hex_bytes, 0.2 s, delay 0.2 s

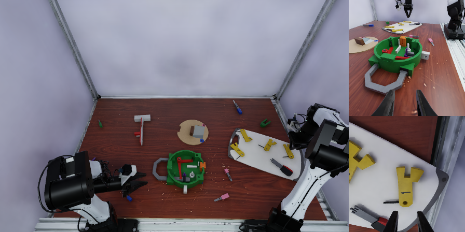R 555 802 490, 0 100 -1, 100 0 1, 23. L -141 781 331, 94 24 24, 25 -1 -97, 32. Camera 862, -1 75 66, 100 2 0

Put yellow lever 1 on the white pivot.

81D7F686F800800800983800800800800800800AB6
